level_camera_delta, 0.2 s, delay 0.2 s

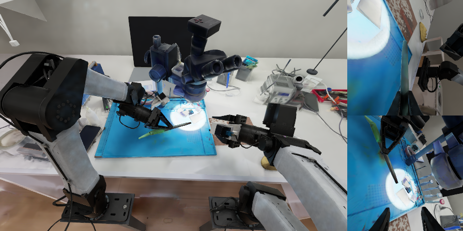R 142 403 312, -70 37 61, 22 -71 67, 45. L -18 461 345, 87 45 -19, 33 -83 -44, 12. Camera 546, 0 75 66, 100 0 0

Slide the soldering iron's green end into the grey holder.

R470523504521472492499 L510493482484505490488
